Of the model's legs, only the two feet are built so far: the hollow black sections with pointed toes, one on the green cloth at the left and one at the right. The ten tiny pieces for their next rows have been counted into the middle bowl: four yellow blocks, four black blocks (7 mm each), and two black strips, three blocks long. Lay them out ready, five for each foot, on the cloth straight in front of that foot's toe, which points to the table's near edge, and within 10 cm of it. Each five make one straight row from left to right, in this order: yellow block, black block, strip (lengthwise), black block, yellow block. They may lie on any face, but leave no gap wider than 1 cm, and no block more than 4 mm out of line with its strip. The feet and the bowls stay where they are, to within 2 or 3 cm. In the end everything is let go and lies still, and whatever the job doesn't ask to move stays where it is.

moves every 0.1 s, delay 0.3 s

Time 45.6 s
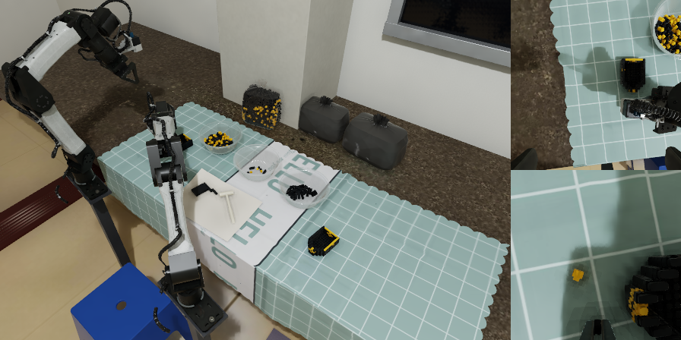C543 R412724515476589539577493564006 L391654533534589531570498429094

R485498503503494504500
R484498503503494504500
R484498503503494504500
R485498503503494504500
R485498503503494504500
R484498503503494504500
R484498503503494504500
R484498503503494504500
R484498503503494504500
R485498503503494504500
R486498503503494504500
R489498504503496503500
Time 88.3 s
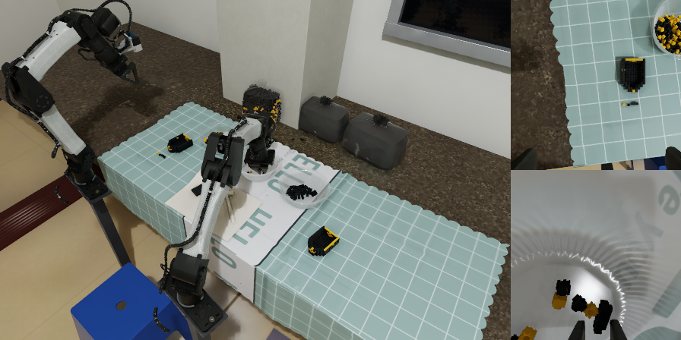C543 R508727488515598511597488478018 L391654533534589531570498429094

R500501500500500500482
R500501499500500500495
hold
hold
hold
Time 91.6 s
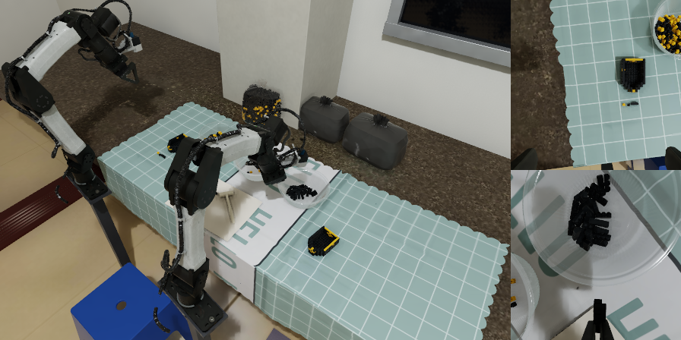C543 R520699447530592526518521404004 L391654533534589531570498429094

R538513432503536506500
R530519433498531506500
R523523437495527508500
R508535450491520511500
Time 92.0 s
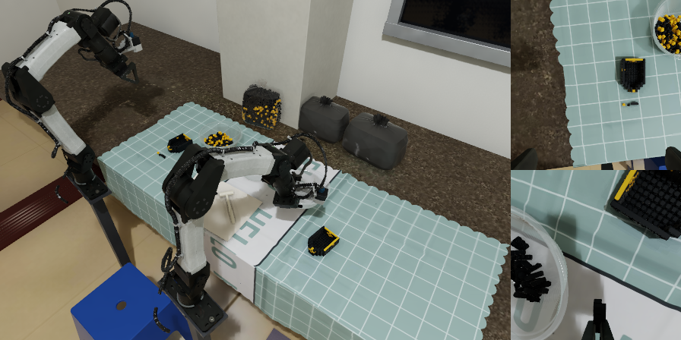C543 R532704424533593516469526409004 L391654533534589531570498429094

R498543459488515514500
R488539472488509514500
R486530480488507512500
R488516486491504508500
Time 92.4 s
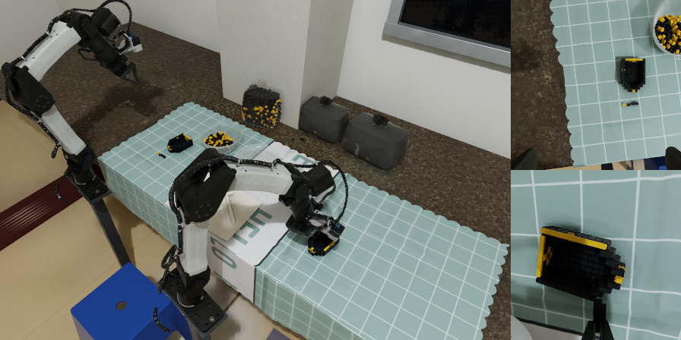C543 R541712405529596503442520421004 L391654533534589531570498429094

R490508489493503506500
R492502492495501504500
R493501494496501503500
R493501494496501503500
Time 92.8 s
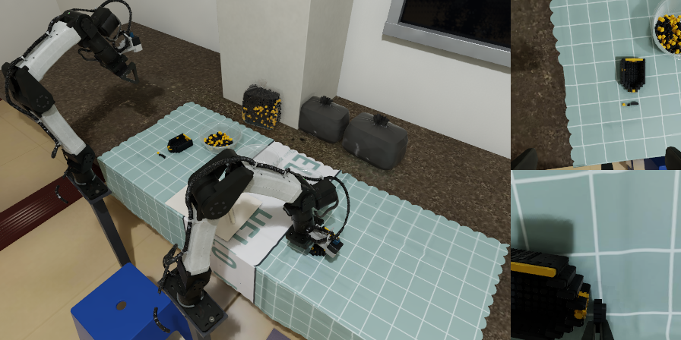C543 R539721400520598494436508424004 L391654533534589531570498429094

R493501494496501503500
R493501494496500503500
R493501495497500504500
R493501495497500504500
R493501495497500504500
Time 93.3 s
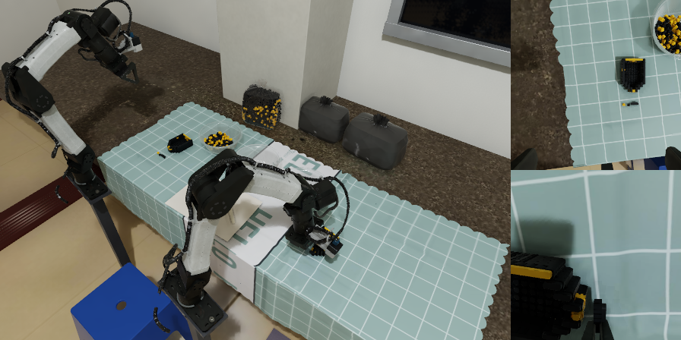C543 R538721400520598493435508424004 L391654533534589531570498429094

R493501495497500504500
R493501495497500504500
R495501496497500503500
R497500497
hold
R501498500
R502498500
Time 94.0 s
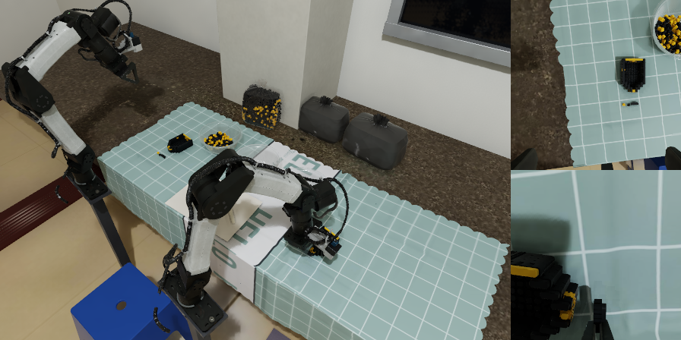C543 R537722399517598491435504424004 L391654533534589531570498429094

R502498500
R502498500
R502498500
R502498500
R502498500
R502498500
R502499501
R502498501
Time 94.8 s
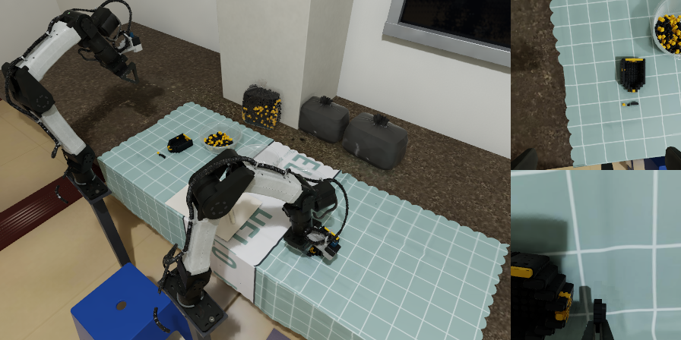C543 R536722398516598490435503424004 L391654533534589531570498429094

R502499501
R500500500499500500500
R499502498498500501500
R497504496497500502500
R496505495496501503500
R496504496496501503500
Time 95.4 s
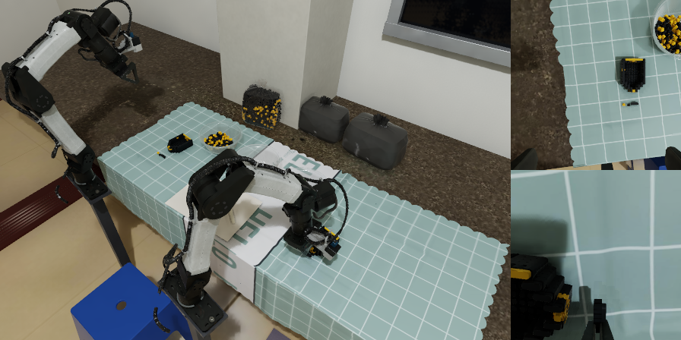C543 R536722398516598489435502424004 L391654533534589531570498429094

R496505497497501503500
R498505499
R499505500499500502500
R499506501
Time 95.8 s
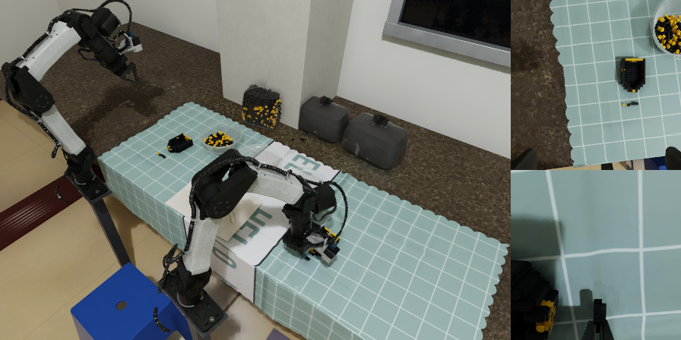C543 R535724396513598486434497425004 L391654533534589531570498429094

R499507501499500502500
R499507500499500502500
R499507501499500502500
R499507501499500502500
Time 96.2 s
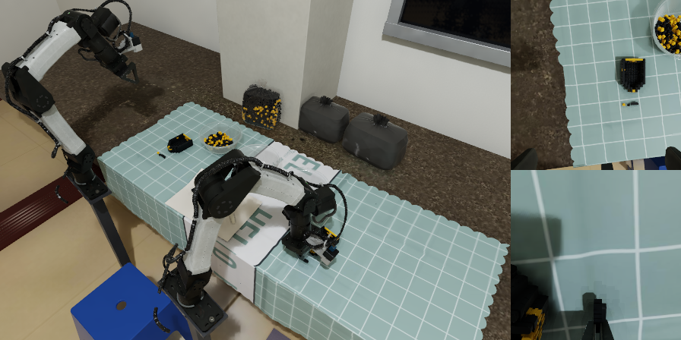C543 R534726395510598484434495425004 L391654533534589531570498429094

R499507500499500502500
R499508500499500502500
R500500500500500500500
hold
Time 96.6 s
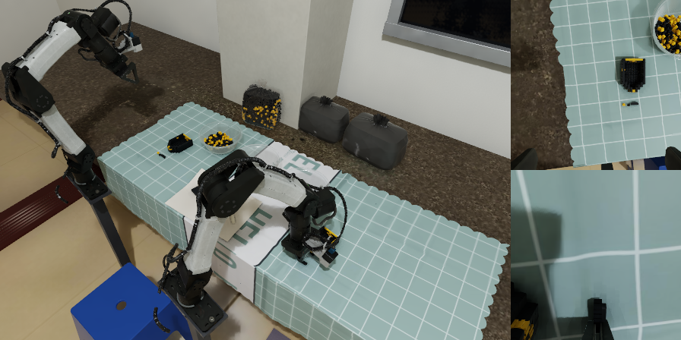C543 R533728395508598483434492425004 L391654533534589531570498429094

hold
hold
R500500500500500500515
R500500500500500500515
R500500500500500500510
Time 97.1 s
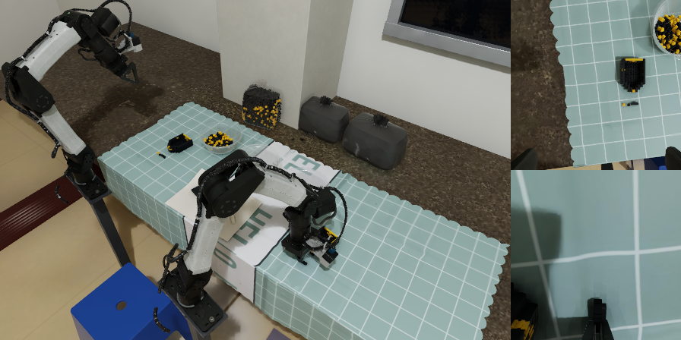C543 R533728395507598482434492425004 L391654533534589531570498429094

hold
hold
hold
R503492502502500497500
